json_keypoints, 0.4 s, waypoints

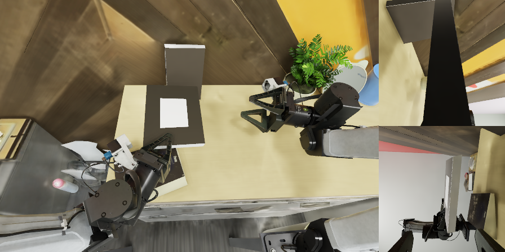R 322 -188 182, 25 97 0, 5 -2 -100, 69. L 252 24 157, 88 -48 -2, 1 -3 100, 20. Camera 47 3 558, 51 -7 -85, -7 -100 4
{"right": {"points": [292.1, -304.5, 182.7, 319.3, -187.5, 227.0, 324.0, -188.9, 137.8]}, "left": {"points": [146.4, 81.9, 159.3, 251.8, 23.6, 176.5, 251.3, 24.7, 136.6]}}

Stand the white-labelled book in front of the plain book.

{"right": {"points": [292.0, -304.3, 184.3, 319.9, -187.2, 227.4, 324.0, -189.1, 139.0]}, "left": {"points": [156.1, 53.2, 164.2, 247.7, -23.9, 176.5, 248.5, -23.6, 156.5]}}
